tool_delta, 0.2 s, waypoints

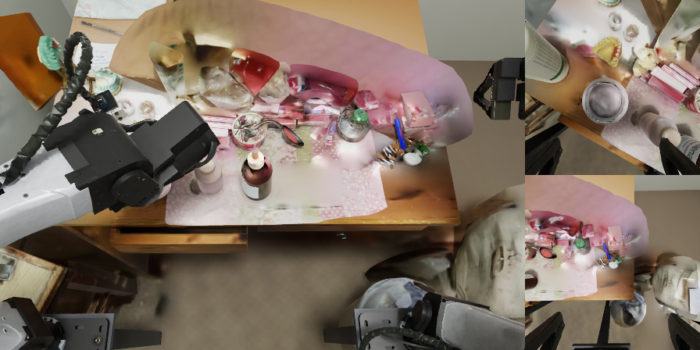R 330 396 275, 1 87 49, 100 -1 0, 93. L -169 559 246, -23 85 47, 86 -4 50, 90. Camera 720, 3 92 39, 100 -3 0

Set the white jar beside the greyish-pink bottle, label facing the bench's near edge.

R500500500 L493494504504498503501
